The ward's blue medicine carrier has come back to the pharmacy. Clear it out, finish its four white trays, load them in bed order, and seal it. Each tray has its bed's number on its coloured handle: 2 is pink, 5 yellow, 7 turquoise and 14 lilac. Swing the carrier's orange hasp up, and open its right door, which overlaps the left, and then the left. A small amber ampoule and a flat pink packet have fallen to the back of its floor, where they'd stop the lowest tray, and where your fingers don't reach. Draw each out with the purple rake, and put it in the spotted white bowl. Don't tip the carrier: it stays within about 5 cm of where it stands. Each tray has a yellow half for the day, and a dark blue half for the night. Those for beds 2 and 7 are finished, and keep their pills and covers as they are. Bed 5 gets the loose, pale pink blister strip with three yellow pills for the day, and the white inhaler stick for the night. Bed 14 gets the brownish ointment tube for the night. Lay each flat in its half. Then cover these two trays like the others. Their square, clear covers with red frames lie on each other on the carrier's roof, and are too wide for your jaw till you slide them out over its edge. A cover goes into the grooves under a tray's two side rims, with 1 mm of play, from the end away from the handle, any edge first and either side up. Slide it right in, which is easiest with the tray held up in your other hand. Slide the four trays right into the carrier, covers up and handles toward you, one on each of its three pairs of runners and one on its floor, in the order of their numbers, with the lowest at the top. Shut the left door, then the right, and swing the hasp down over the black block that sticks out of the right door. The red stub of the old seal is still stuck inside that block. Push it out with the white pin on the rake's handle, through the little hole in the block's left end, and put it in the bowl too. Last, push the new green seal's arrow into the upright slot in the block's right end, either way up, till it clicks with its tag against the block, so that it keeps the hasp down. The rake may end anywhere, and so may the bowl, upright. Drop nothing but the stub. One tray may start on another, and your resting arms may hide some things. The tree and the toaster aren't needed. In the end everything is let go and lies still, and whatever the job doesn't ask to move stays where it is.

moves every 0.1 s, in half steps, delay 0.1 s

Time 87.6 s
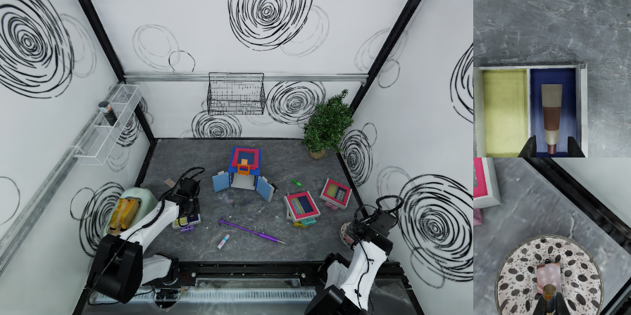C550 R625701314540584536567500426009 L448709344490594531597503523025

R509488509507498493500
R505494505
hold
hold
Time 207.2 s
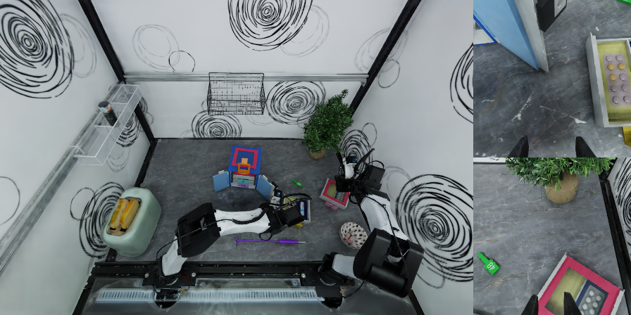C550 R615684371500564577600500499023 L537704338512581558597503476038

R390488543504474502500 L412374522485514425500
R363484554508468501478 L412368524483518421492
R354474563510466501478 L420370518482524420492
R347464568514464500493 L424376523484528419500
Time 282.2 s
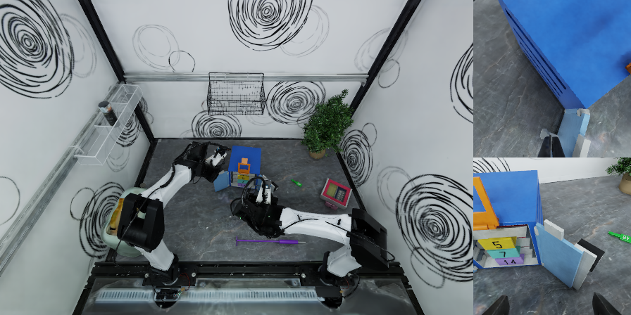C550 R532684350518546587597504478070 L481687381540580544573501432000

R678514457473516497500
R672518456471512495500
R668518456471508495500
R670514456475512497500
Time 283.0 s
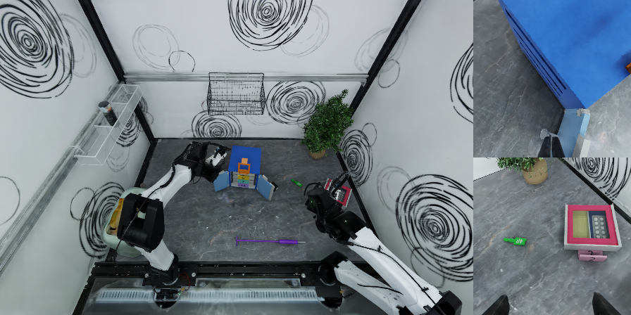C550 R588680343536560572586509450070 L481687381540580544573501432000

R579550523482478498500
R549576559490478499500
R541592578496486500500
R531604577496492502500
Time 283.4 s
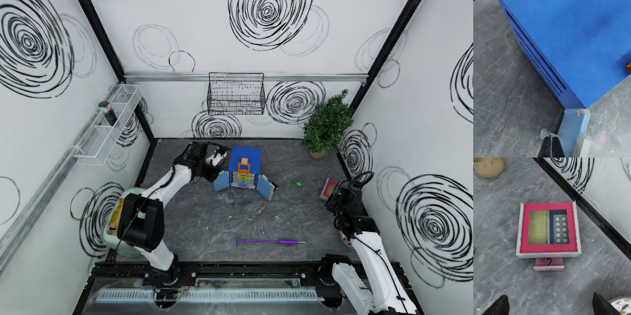C550 R611687342542567561581503441070 L481687381540580544573501432000

R529596571500498502500
R517574544504500502500
R506560519504500500500
R501530508506498499500
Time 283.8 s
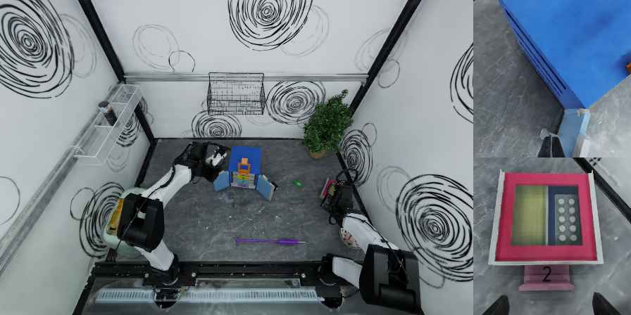C550 R615710350539576552582498442070 L481687381540580544573501432000

R498512504506498499500
R498498504506498499500
hold
R495502495
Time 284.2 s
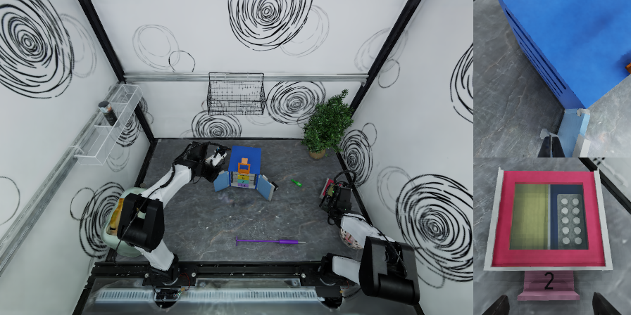C550 R616713352538575554582499443070 L481687381540580544573501432000

R497504492
R497504492
R498500496
hold
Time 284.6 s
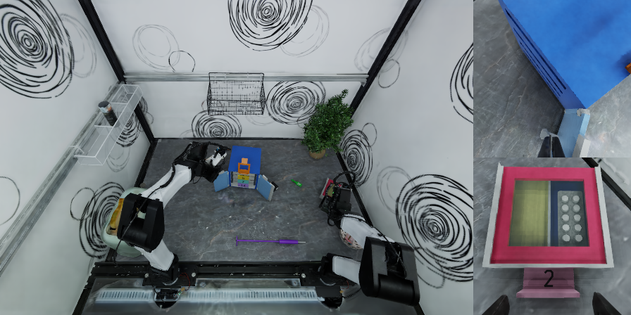C550 R615713351538575554582499443070 L481687381540580544573501432000

hold
hold
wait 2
R503510512506500497500
R509518525510500497500
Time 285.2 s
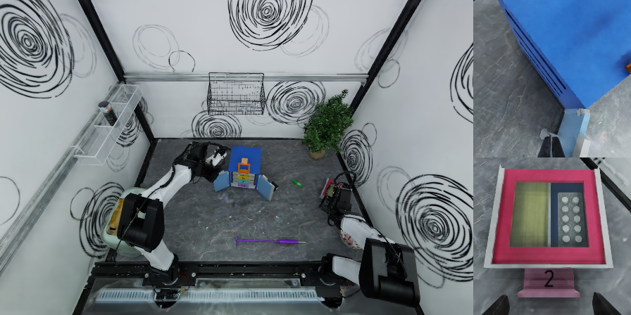C550 R616713351538574555582500443070 L481687381540580544573501432000

R511534529506498497500
R513538529
R513532521502500498500
R512526515500500500500
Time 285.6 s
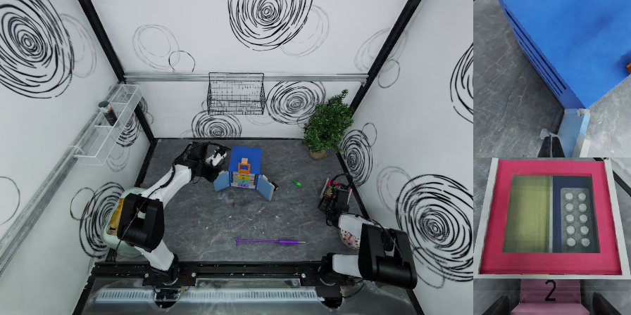C550 R617719353538574555582499443070 L481687381540580544573501432000

R507514509
R507506505
R503502506
R502502504
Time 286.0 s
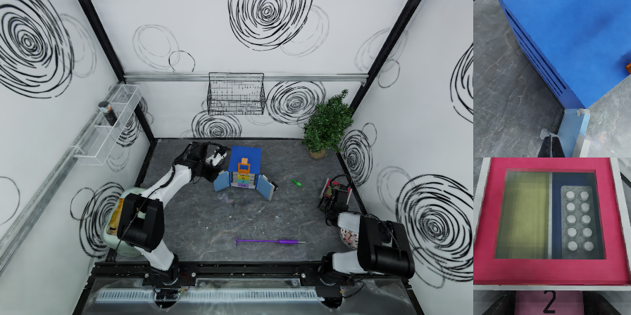C550 R618721354538574555582500443070 L481687381540580544573501432000

R502504502
R502504502
R502504502
hold
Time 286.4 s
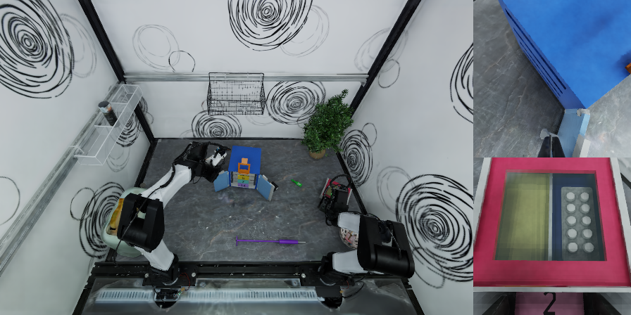C550 R618722354538574555582500443070 L481687381540580544573501432000

hold
hold
hold
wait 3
R500498502502500500471
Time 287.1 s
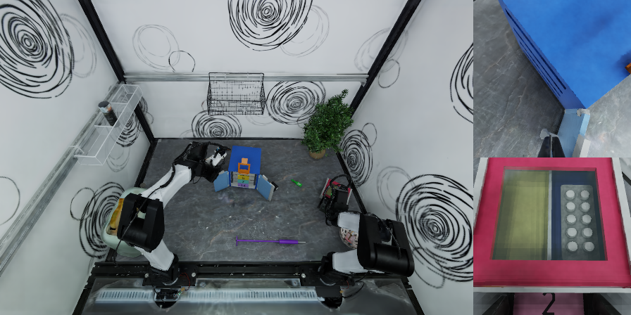C550 R618722354538574555582499443070 L481687381540580544573501432000

R500498502502500498471
R500498502502500500485
R500498500500500498486
R500498500500500498486
R500498500500500498486
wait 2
R499490490494502501490
R497480478488502501490
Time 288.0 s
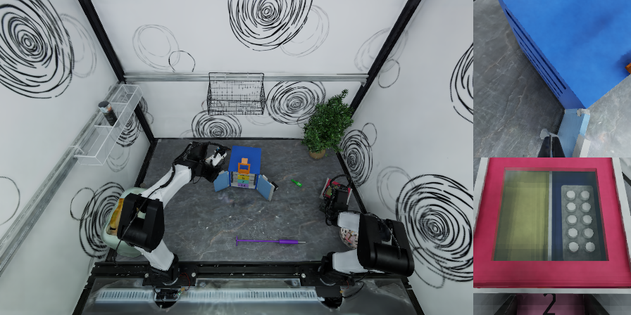C550 R618722355538574555582499443056 L481687381540580544573501432000

R490452469486500504490
R486426463486498504490
R479398456492494503490
R471386445494490503490
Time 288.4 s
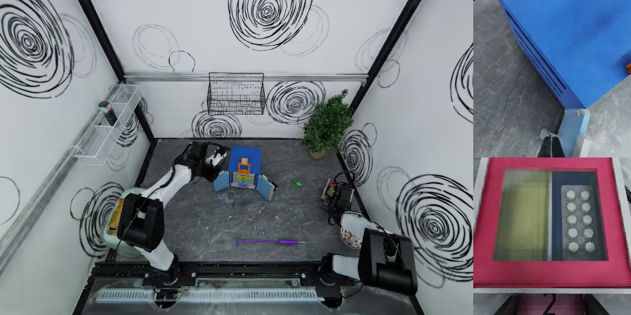C550 R617714351537577552582498443056 L481687381540580544573501432000

R464386432494488503490
R461390428490488503490
R455396429492490503490
R450398431494492503490
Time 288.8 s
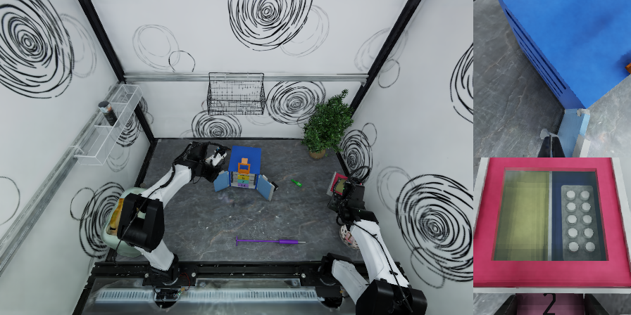C550 R614692344537574556584499447056 L481687381540580544573501432000

R423414445502484504490
R403424459508480503490
R383456463506480503490
R381478462504486504490
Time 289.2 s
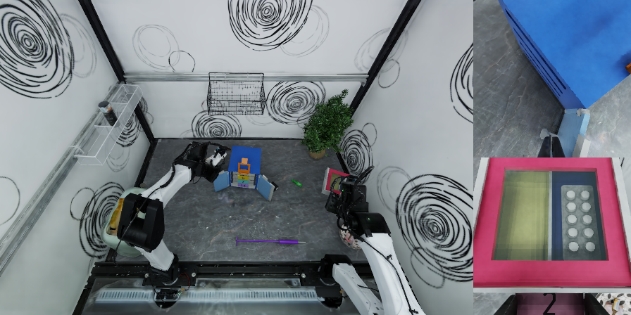C550 R599677338527572564592501461056 L481687381540580544573501432000

R386490459504496504490
R399494460506504503490
R405488467510510503490
R410484472517512504490
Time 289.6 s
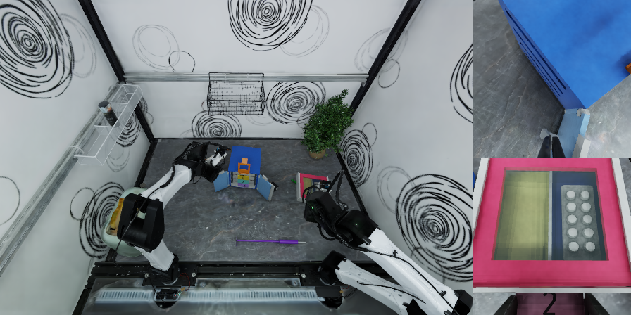C550 R573677332512574566598501481056 L481687381540580544573501432000

R409480477519512504490
R405478479519508506490
R401474483521506508490
R396474486521504510490
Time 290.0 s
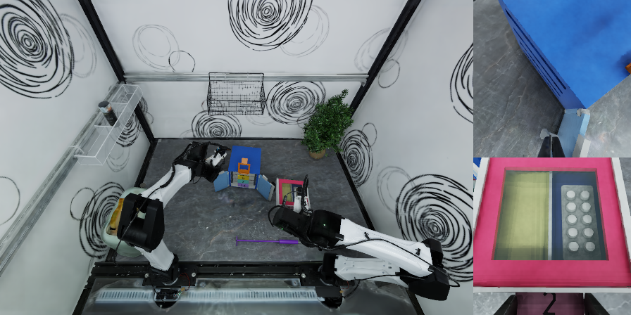C550 R552678326508573567599501488056 L481687381540580544573501432000

R391470485521500510490
R384472486521494508490
R381482496521488508490
R382490504521484508490
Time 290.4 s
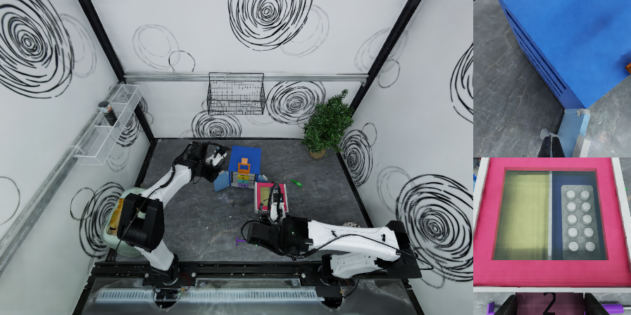C550 R530678322501571570600505495056 L481687381540580544573501432000

R397510530521484508490
R405524549521482508490
R432546570520484502490
R454568584518488496490
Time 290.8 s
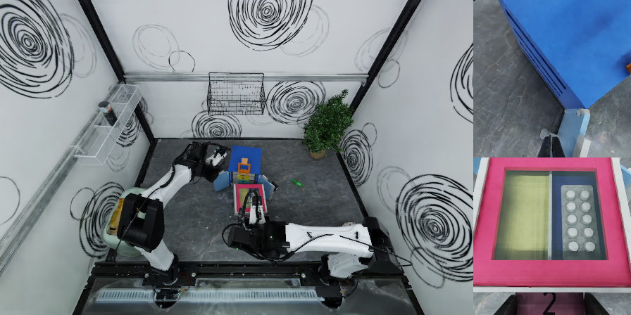C550 R513682324489568573599510505056 L481687381540580544573501432000

R479570581513496488490
R486560570507504487490
R488538554503506490490
R491526545503508492490
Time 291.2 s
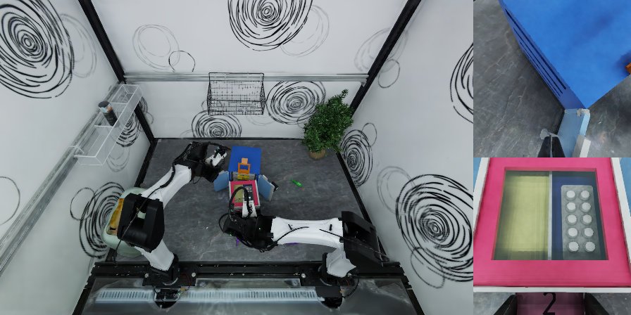C550 R510695336493566575600504506056 L481687381540580544573501432000

R494504531504506496490
R494492519504504500490
R499488510
R501490508
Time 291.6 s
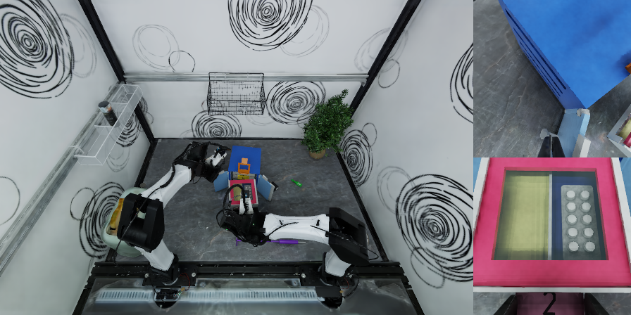C550 R508699339497567574600501504056 L481687381540580544573501432000

R503490508
R503490508
R503490506
R505494505
R506496503
